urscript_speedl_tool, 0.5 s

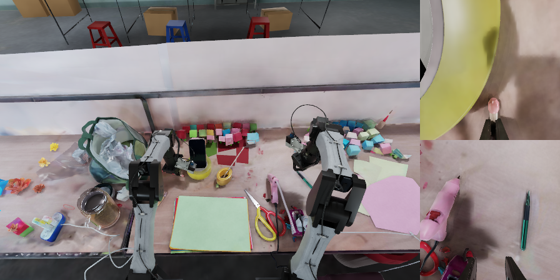R 350 715 484, -7 99 14, 90 1 43, 30. L -174 845 544, 17 98 -8, -29 -2 -96, 6. Camera 860, -2 74 67, 100 2 0

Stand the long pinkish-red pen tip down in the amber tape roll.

speedl(in_tool([0.000, 0.000, 0.000, 0.00, 0.00, 0.00]), a=5) # right
rq_move(171) # right
speedl(in_tool([-0.001, -0.006, -0.005, 0.01, 0.00, 0.00]), a=5) # left
rq_move(255) # left
